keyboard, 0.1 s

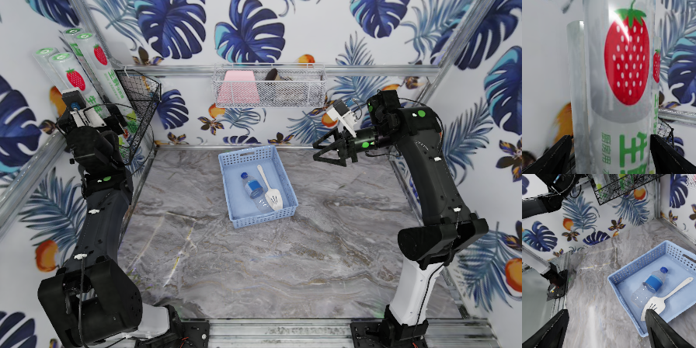R 155 439 438, -92 38 4, 19 35 92, 73. L -431 346 502, -48 -30 83, 86 1 50, 76. Camera 808, 0 78 63, 100 0 0

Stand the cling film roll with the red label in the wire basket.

L> d7 r3 s12
